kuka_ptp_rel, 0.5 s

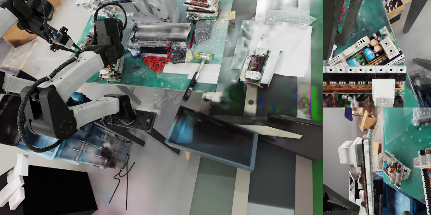R joints 2 54 28 -15 -58 45, 230 -4 181, 37 86 -35, 0 -37 -93, 42. L joints 0 74 69 -85 27 110, 196 78 194, -1 -45 -89, -94 31 -15, 15. Camera -169 -576 668, 31 39 -87, 26 -91 -32

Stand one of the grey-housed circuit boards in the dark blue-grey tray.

R: PTP_REL {A1 -0.09, A2 0.21, A3 0.13, A4 -0.08, A5 -0.10, A6 -0.10}
R: GRIP(41.7)
L: PTP_REL {A1 -0.13, A2 0.01, A3 -0.01, A4 -0.12, A5 0.11, A6 0.21}
L: GRIP(0.0)
